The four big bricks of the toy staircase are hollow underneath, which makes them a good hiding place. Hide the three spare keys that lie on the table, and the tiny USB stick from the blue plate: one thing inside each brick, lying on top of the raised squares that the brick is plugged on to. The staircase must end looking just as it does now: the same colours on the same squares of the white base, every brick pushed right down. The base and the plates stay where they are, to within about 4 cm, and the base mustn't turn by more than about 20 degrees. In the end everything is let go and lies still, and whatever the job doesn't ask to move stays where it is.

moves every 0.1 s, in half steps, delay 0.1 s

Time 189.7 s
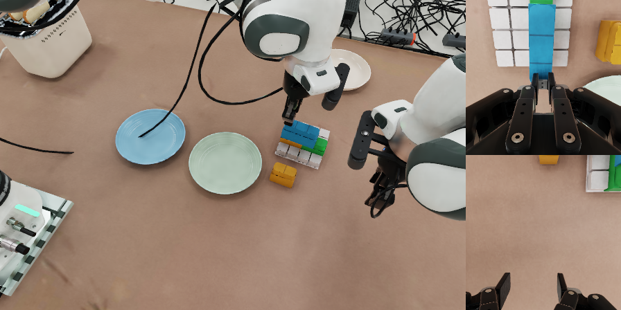C557 R580649319499600500542500591058e616506238 L540653374499600500460499408015e428547356

hold
hold
hold
L498500501499502498522
L500500500499502498522
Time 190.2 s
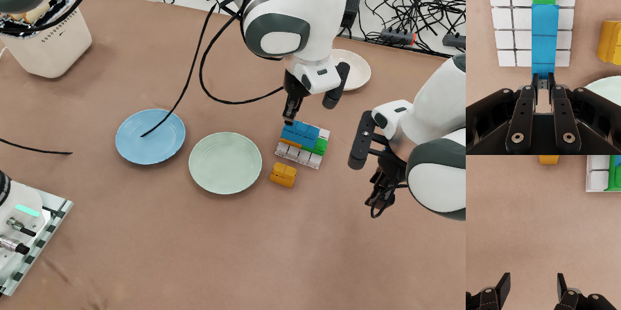C557 R580649319499600500542500591058e616506238 L540653375499600500460499408015e428547356

L498500501499502498522
L498500501499502498513
hold
hold
hold
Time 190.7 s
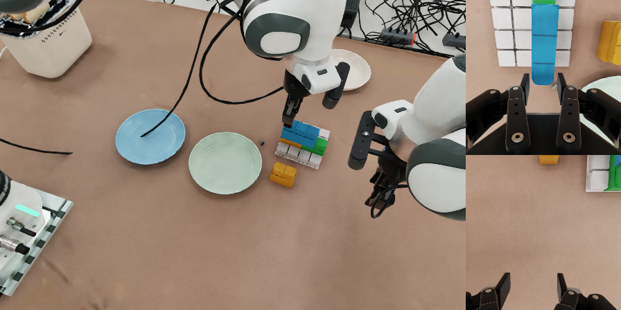C557 R580649319499600500542500591058e616506238 L540653375499600500460499408037e428547356

hold
hold
hold
L496500499
L495476497
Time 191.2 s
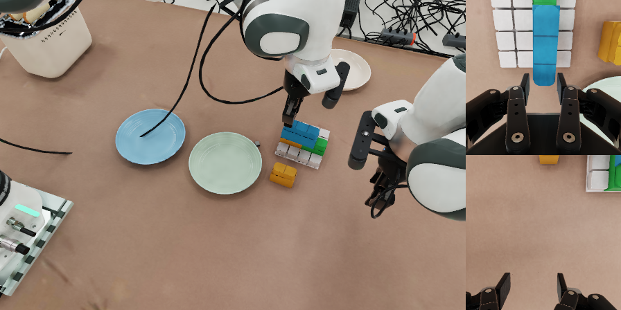C557 R580649319499600500542500591058e616506238 L540653375499600500459499409037e428547356

L494450495
L469424508
L442404522
R480502510 L405396538
R461502523 L378394544497498505500
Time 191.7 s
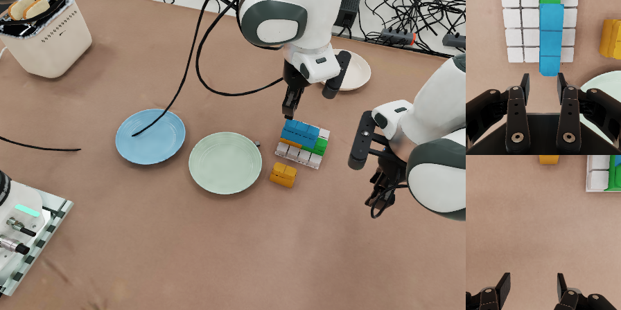C557 R580649319499600500542500591058e616506238 L539646378502600501459501409037e424543356

R429504541 L363398545498498507500
R401508560500500500500 L358400542498498507500
R378518574 L359402538497498505500
R365528578493502498500 L363404537
R360536581491502499500 L365404536
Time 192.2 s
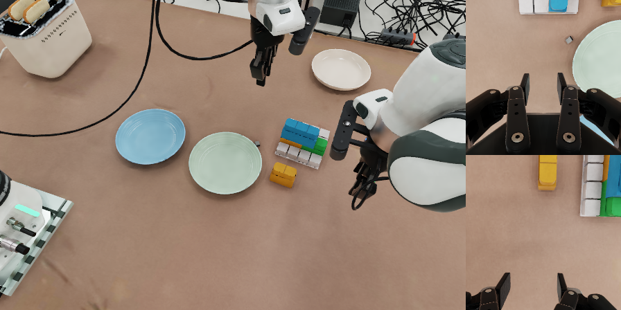C557 R569646325498600504540497592058e613506242 L519629391501600500459501409037e408527355

R359540584491502497500 L366404535
R363542585492502496500 L370404534
R369542583494502495500 L374404533
R387540575496502493500 L391414526
R405538565496502493500 L407424518
